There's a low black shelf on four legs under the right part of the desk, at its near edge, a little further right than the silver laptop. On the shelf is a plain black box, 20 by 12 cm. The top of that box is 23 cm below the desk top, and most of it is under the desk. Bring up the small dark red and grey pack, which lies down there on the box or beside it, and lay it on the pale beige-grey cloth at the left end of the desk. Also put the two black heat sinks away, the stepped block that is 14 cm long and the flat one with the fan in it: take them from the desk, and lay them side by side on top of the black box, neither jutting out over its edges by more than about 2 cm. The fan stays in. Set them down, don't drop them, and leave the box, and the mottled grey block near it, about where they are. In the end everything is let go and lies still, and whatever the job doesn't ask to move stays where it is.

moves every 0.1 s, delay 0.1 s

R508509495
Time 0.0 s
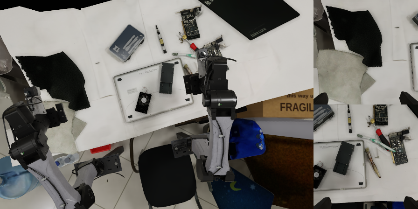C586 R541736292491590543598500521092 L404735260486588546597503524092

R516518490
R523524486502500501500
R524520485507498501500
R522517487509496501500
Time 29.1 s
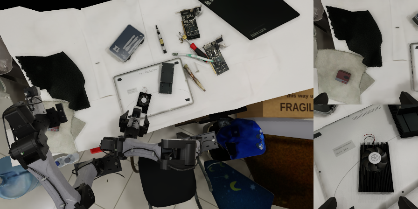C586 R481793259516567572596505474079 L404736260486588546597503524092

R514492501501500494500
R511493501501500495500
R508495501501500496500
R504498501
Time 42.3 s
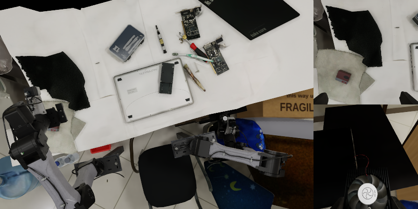C586 R594853252498558582600500502056 L404736260486588546597503524092

R471519514501492499490
R468516513501492499490
R464512511501492499490
R462510510501493500490
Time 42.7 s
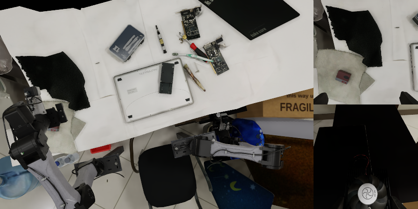C586 R587859257491557582599500511056 L404736260486588546597503524092

R466508508501494500490
R470506506500495500490
R475505505500495500490
R476505504500496500490
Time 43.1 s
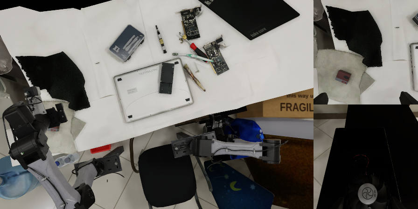C586 R577861260485557581598500518056 L404736260486588546597503524092

R481504503
R481504502500498502490
R481503502
R482503502501498502490
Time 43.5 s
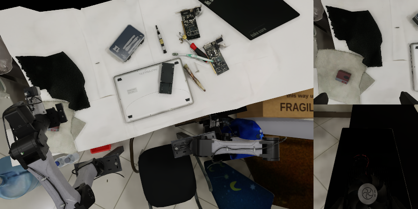C586 R573862261483557580598498521056 L404736260486588546597503524092

R480503502501498503490
R481502502500498503490
R483502502500498503490
R482502501500498503490
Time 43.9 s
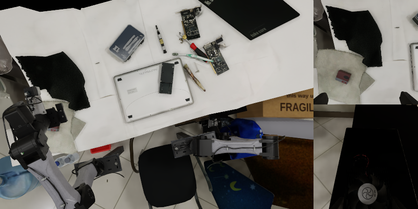C586 R571863261482557580597499523056 L404736260486588546597503524092

R481503501500499504490
R483503500500500504490
R485501500500500504490
R487500500500500504490
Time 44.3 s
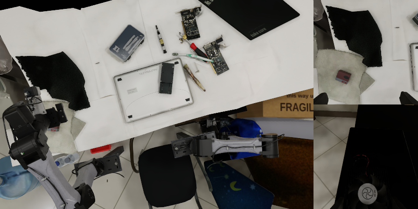C586 R569864262481557580597498524056 L404736260486588546597503524092

R488500500500500504490
R487500500500500504490
R487500500500500504490
R489500500500500503490
R492499500
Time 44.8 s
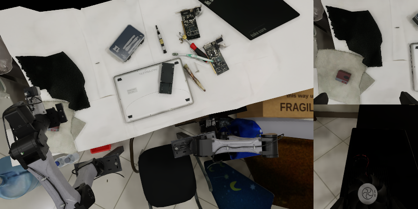C586 R567864262480556580597500524056 L404736260486588546597503524092

R497500500
hold
hold
hold
